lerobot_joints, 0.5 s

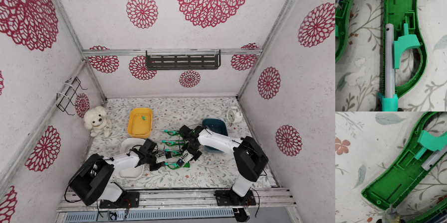R joints 43 101 69 -58 -13 -91, 197 -72 51, -15 14 -98, 72 69 -2, 14. L joints -36 82 32 -11 28 42, 181 75 18, 5 -61 -79, -100 -9 1, 12. Camera -121 56 880, 64 -1 -77, -2 -100 0
{"right_j1.pos": 43.3, "right_j2.pos": 100.7, "right_j3.pos": 68.6, "right_j4.pos": -58.0, "right_j5.pos": -12.9, "right_j6.pos": -91.3, "right_grip.pos": 15, "left_j1.pos": -36.3, "left_j2.pos": 81.6, "left_j3.pos": 31.5, "left_j4.pos": -11.4, "left_j5.pos": 27.7, "left_j6.pos": 42.1, "left_grip.pos": 13}

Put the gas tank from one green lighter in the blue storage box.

{"right_j1.pos": 43.1, "right_j2.pos": 99.6, "right_j3.pos": 69.5, "right_j4.pos": -60.3, "right_j5.pos": -13.8, "right_j6.pos": -91.7, "right_grip.pos": 0, "left_j1.pos": -36.3, "left_j2.pos": 81.6, "left_j3.pos": 31.5, "left_j4.pos": -11.3, "left_j5.pos": 27.7, "left_j6.pos": 42.1, "left_grip.pos": 8}
